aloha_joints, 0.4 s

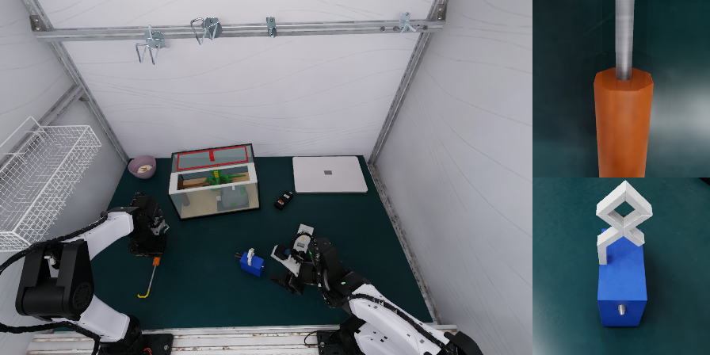R joints 31 51 16 -3 -30 -21, 184 -99 94, 34 77 -53, 91 -41 -1, 63. L joints -1 92 54 -50 -2 -1, 267 306 37, 5 2 -100, -2 -100 -2, 18. Camera -129 -75 856, 67 0 -74, -2 -100 -2
[-0.017, 1.604, 0.943, -0.870, -0.026, -0.017, 0.19, 0.533, 0.886, 0.277, -0.054, -0.516, -0.368, 0.67]

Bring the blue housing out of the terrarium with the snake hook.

[-0.008, 1.608, 0.914, -0.889, -0.008, -0.001, 0.00, 0.533, 0.886, 0.276, -0.054, -0.515, -0.368, 0.68]
